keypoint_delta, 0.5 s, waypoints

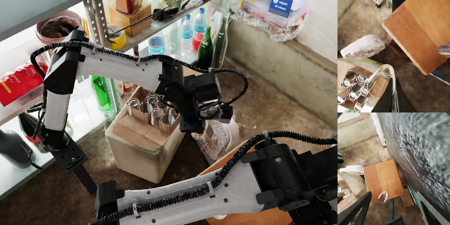R 274 550 174, 52 83 19, 33 1 -94, 94. L 98 726 424, 37 93 -6, -9 -2 -100, 6. Camera 960, 0 83 56, 100 0 0

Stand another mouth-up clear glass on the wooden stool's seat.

R500500500500500500500500500 L556492377498501502501500490
